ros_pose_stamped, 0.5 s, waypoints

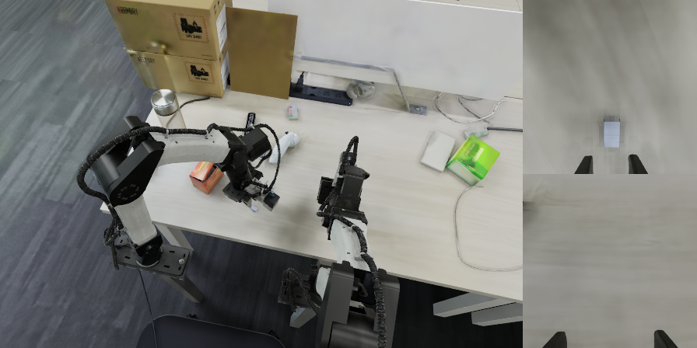R 291 -229 76, 76 2 -66, 2 -100 0, 57. L 205 1 40, -13 -27 -95, -91 42 0, 23. Camera -165 -112 855, 49 11 -86, 21 -98 0
right_pose: {position: {x: 0.2914, y: -0.2285, z: 0.0756}, orientation: {x: -0.910, y: -0.012, z: -0.415, w: 0.004}}
right_gripper: {position: 0.0568}
left_pose: {position: {x: 0.2050, y: 0.0010, z: 0.0401}, orientation: {x: 0.534, y: -0.832, z: 0.080, w: 0.128}}
left_gripper: {position: 0.0231}

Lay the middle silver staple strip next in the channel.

right_pose: {position: {x: 0.2914, y: -0.2283, z: 0.0754}, orientation: {x: -0.910, y: -0.012, z: -0.415, w: 0.004}}
right_gripper: {position: 0.0575}
left_pose: {position: {x: 0.2015, y: -0.0036, z: 0.0167}, orientation: {x: 0.526, y: -0.837, z: 0.081, w: 0.130}}
left_gripper: {position: 0.0237}
